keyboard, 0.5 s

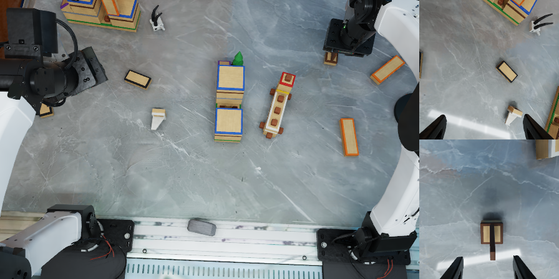R 325 724 484, 5 96 26, 98 1 -22, 49. L -252 612 339, 3 86 50, 92 -22 33, 81. Camera 792, 1 95 32, 100 -1 0

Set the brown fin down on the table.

-
